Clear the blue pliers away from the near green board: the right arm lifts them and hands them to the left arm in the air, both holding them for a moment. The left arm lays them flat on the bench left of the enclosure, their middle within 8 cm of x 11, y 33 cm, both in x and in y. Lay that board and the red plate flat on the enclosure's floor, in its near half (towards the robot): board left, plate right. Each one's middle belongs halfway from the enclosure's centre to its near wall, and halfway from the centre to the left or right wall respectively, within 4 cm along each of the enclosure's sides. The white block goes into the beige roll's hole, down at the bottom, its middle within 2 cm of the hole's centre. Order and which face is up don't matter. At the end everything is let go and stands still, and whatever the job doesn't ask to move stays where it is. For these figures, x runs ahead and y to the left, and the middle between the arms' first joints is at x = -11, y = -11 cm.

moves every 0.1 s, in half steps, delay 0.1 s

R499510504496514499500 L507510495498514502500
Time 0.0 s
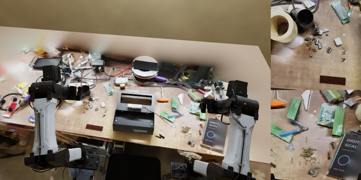C558 R599672333503590544600500493095 L422671350503588548600499494095

R499518508494526501500 L513522492494530501500
R488536517488542502489 L518542482490550503493
R483550522483554504489 L523552475485564504493
R474566529479568507483 L529570465483580508489
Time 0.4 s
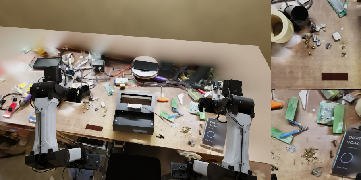C558 R595677336508593537598500478082 L423678348510591540596501473087

R472576531477580509489 L533576460481592510492
R467582534476588513483 L534586458480598512488
R463584534476592515488 L531584460480600514492
R461584533476592517483 L533588460482600516489
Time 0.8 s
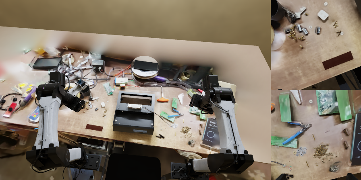C558 R587691342512598518583500444060 L426692342518596522576501435073

R457580533477592519489 L535588462484602518493
R457574535481590520483 L533588464487600523489
R453568538485588522488 L526588469491600525492
R453560536489580525486 L522582473495592526490
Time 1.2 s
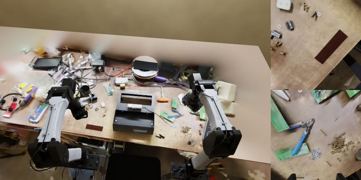C558 R582703348509600504558498418041 L432705337515599505541499409061

R454556532491572525491 L519578474497586526494
R458546527493560521490 L515564478499572522493
R463540521493550519494 L512552481502562518495
R470532512492538515494 L508536485502546512495
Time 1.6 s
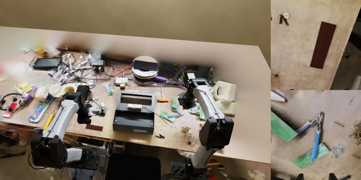C558 R577712353499600499530500404027 L436717333505600498503498400051

R477528505493528511500 L508524485503534508500
R484518498491516507500 L503512490501522504500
R489512493492510503500 L501502492502512502500
R492510487492504501500 L501498494500508502500
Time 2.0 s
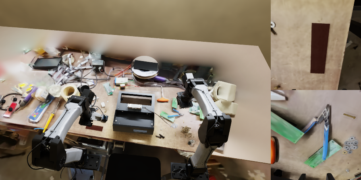C558 R575714356494600500519501402024 L437720332501600499489499401049

R494508487492502501500 L501498492
R494508487492502501500 L502498488
R494508485492502501500 L502498488
R494508485492500501500 L502498488
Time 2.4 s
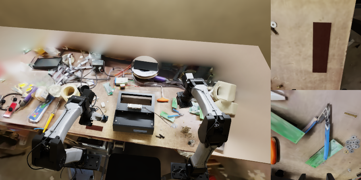C558 R574715356494600500518501402024 L437720332500600500488500401049

R496506485492500501500 L499498490
R500504488492500499500 L499500490
R501502490 L499500492
R501500494 L499500494
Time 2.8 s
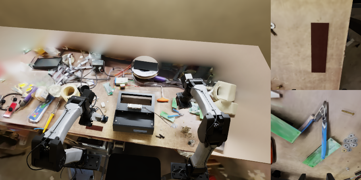C558 R574716354494600496518497402024 L437720331500600499487499401049

hold
hold
R502498502
R502498502
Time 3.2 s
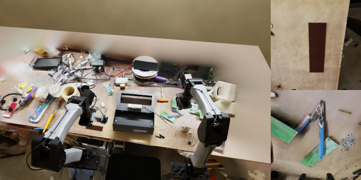C558 R574716354494600495518496402024 L437720331500600498487498401049

R502498502
R502498502
R502498502
R502498502
R502498502
R502498502
R502498502
R502498502
hold
R500498502
R503514506504500501500 L499516508502500498500
R505532509508498501500 L498532514506502499500
R510564503508498501500 L496558516506504499500
R514584498508500501500 L493572519508504497500
R514580502510498501500 L493572519506502497500
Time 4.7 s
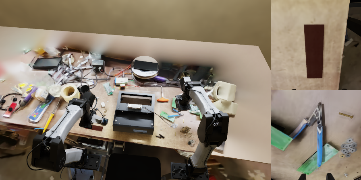C558 R574727351494600492518493402024 L436729329500600497485497401049

R513570508512498502500 L495568522506500499500
R512552516512500502500 L499554524506500497500
R510544515510500501500 L501546522506500497500
R508540515508500501500 L501538520506500499500
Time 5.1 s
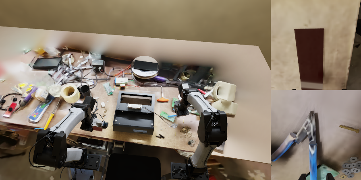C558 R575735351494600495518496402024 L435737329500600497484497401049

R509544509 L502538518
R508546503 L500534512
R508546497498500500500 L501534508500498498500
R508534499 L501522508
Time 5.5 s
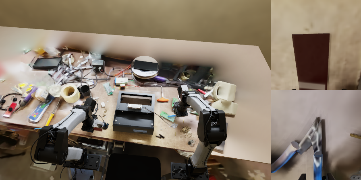C558 R575740351494600496518498402024 L435743329500600498484498401049

R508524499 L501514510
R508516499 L501508510
R508514497 L499506508
R509514495 L499506506
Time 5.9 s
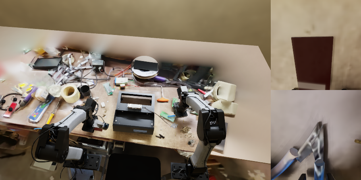C558 R575741352494600497518498402024 L435743330500600498484498401049

R509514495 L499506504
R507512495 L499504504
R504508499 L499504504
L499504504
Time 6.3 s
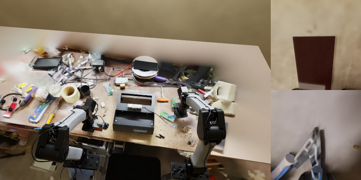C558 R576742351494600496518497402024 L435743330501600498485498401049

L499504504
L499504504
R502502500500500502476 L499504504500500500473
R502502500500500502476 L499504504500500500473
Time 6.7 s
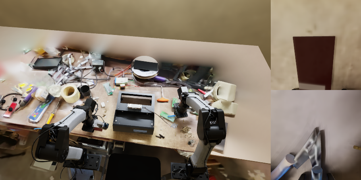C558 R576742352494600497519498402009 L435743331501600500485500401037

R501502496498500502491 L499504496498500502485
R501502496498500500492 L499504496498500502491
R501502496498500500491 L499504496498500502491
R501502496 L499504496498500502491
R500494488 L499490496
R499486480 L499478496
R500468472 L499448496
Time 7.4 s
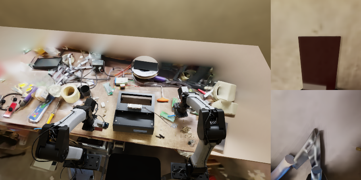C558 R576742352494600497519498402009 L435743331501600499485499401031

R498448466 L500420498
R498416469 L507384505
R498386486 L516364500
R492360503506496499491 L551366492496496501490
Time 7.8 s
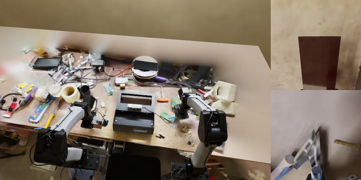C558 R576735347494600492519494402009 L437727335502600502484502401031

R484348514510490499491 L583374484492494501490
R470362510506482499491 L617414483490488503490
R462378501502474498491 L633448487490480503490
R458406495500472498491 L642480492489476505490
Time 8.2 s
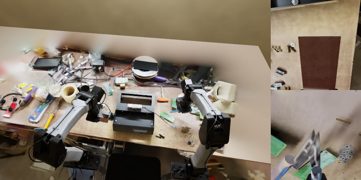C558 R573717352495600497525498403009 L457714335501600500481500402031

R463430493500474498491 L647488503496472503490
R477460489496484498491 L650486511500470502490
R485476490498490498491 L653484516502470498490
R489480493500494500491 L653484518502472498490
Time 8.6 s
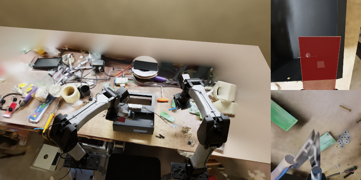C558 R571713351496600494532496405009 L480714337500600498486498401031

R490478497504494501491 L653486516502474498490
R490478499504496501491 L652500513502474498490
R490478501504496501491 L648512511502474498490
R490478501504496501491 L602544505502480498490
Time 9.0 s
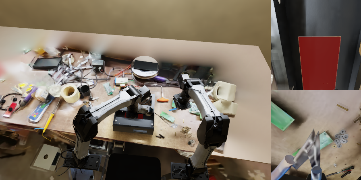C558 R570713351496600493533495406009 L506716341502600499494499400031

R494482503 L560572504502486498490
R496488499 L521576497502490500490
R500492500 L516570502502492498490
R500492500 L520556503504494497490
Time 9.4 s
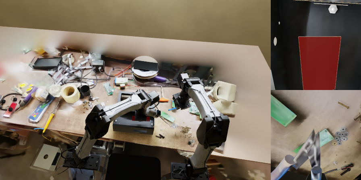C558 R570712351496600494534495406009 L511729340499600497499497400031

R500492502 L522544503504496497490
R500492502 L520536501
R500494502 L516532500502498498490
R500494500 L512522498
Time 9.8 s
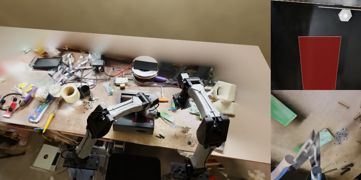C558 R570711351496600494534496406009 L512734340500600498500498400031

R500496500 L512512498
L511506495
L511502495
L509502495
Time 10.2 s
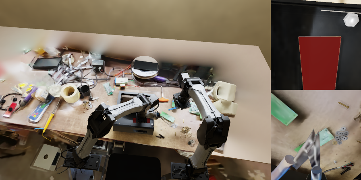C558 R570711351496600495534497406009 L513735341500600498500498400031

L507502495
L507502495
L504502497
hold
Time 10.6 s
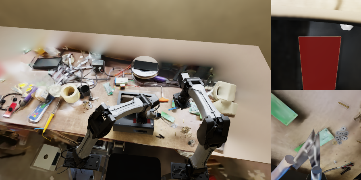C558 R570711351496600495534497406009 L513736340500600498500498400031

hold
hold
hold
L498500502502500500514
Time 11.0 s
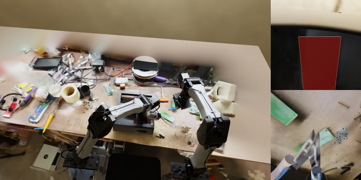C558 R570711351496600495534497406009 L514736340500600498500498400031

L498500502502500500510
L498500502502500500506
hold
hold
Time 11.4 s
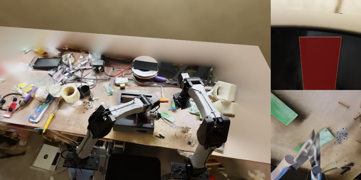C558 R570711351496600495534497406009 L514736340500600498500498400040

hold
L498478502
L498460502
L500422502
L504386502
L514360502502496486500
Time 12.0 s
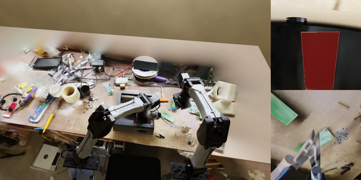C558 R570711351496600495534497406009 L515727341501600500501500400040

L516352498499492478500
L527376491497486461500
L544396489497480443500
L555420493501476432500
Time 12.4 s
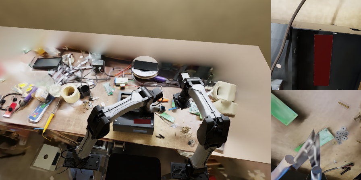C558 R570711351496600495534497406009 L519714340513599500505500400040

L572434505504474422500
L588438519511474417500
L601434527515474411500
L607422532520474408495
